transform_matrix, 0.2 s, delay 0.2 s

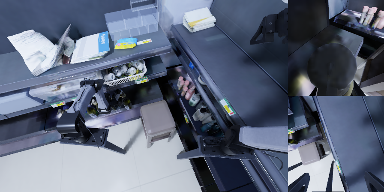R 277 -354 831, 48 -1 -88, 2 -100 2, 92. L 398 258 189, 70 -57 -43, -61 -79 7, 36. Camera -84 -1 1078, 49 8 -87, 8 -100 -5
right matrix: 0.878 0.021 0.478 0.277 0.028 -1.000 -0.006 -0.354 0.478 0.019 -0.878 0.831; gripper: 0.092
left matrix: 0.378 -0.608 0.698 0.398 -0.217 -0.791 -0.572 0.258 0.900 0.065 -0.431 0.189; gripper: 0.036

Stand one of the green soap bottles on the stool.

right matrix: 0.878 0.021 0.479 0.277 0.028 -1.000 -0.006 -0.354 0.478 0.019 -0.878 0.831
left matrix: 0.382 -0.530 0.757 0.403 -0.222 -0.848 -0.482 0.268 0.897 0.016 -0.442 0.182; gripper: 0.000
